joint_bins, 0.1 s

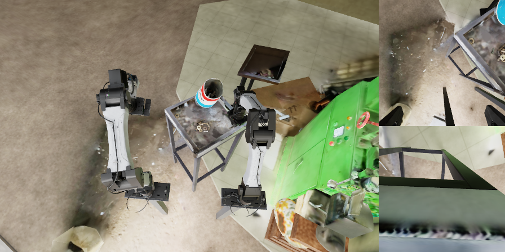R joints 5 124 92 -60 0 55, 396 -195 14, -4 1 -100, -77 -64 3, 18. L joints 13 76 97 -85 7 12, 268 271 302, 47 -2 -88, -1 -100 1, 95. Camera -191 20 988, 50 3 -87, 8 -100 1

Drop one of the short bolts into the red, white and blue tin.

135 121 123 127 130 129 45 128 128 128 128 128 128 255
